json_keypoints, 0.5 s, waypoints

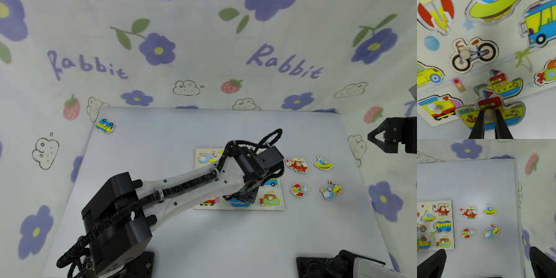R 277 -356 303, 47 -1 -88, -2 -100 0, 94. L 205 -35 67, 4 -7 -100, -36 -93 5, 12. Camera 56 50 678, 48 1 -88, 3 -100 0
{"right": {"points": [220.5, -355.0, 408.9, 278.5, -298.9, 303.3, 276.0, -412.7, 302.9]}, "left": {"points": [200.2, -26.8, 186.5, 199.6, -49.5, 67.6, 211.0, -19.7, 66.1]}}

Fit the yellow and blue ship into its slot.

{"right": {"points": [221.5, -354.5, 408.7, 279.0, -298.6, 302.8, 276.8, -412.3, 302.7]}, "left": {"points": [198.1, -42.5, 178.4, 204.9, -56.1, 58.9, 210.5, -36.9, 58.7]}}
